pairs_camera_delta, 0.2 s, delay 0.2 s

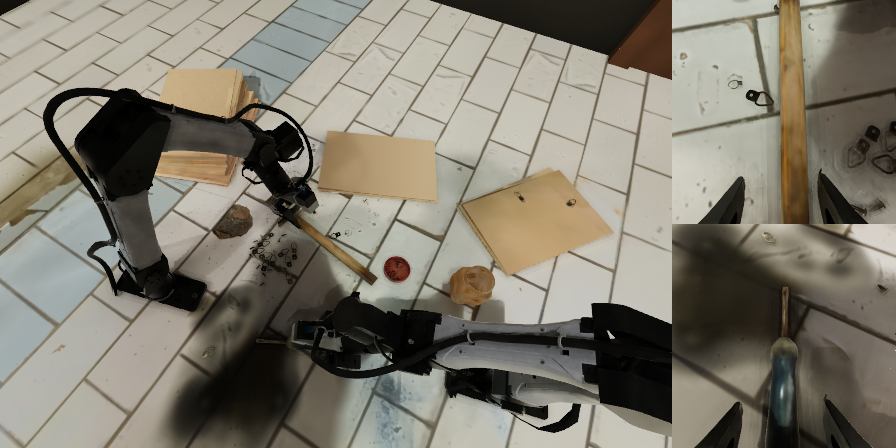R -37 239 629, -70 31 64, 4 -89 46, 55. L -79 -18 783, 50 72 47, -66 68 -34, 50. Camera 721, 2 -47 -88

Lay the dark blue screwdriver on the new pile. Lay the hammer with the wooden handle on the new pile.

R: position x=+0 y=+18 z=+29 rotation rx=-0.1 ry=+2.1 rz=-0.9 grip=+1 | L: position x=-6 y=+17 z=+12 rotation rx=-2.1 ry=-2.5 rz=+0.2 grip=+1
